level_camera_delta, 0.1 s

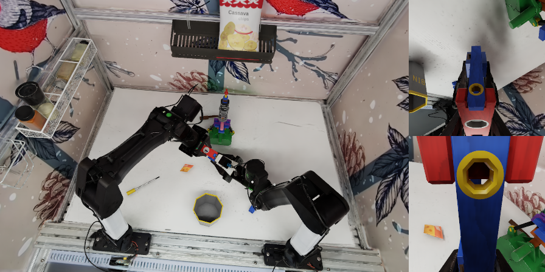R 58 816 401, -75 19 63, 55 -35 76, 32. L 16 728 392, 55 83 0, 53 -35 77, 28. Camera 935, 1 85 53, 100 -1 0

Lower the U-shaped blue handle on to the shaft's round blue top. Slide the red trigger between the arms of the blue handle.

R500502500499500499468 L507518504500500500472
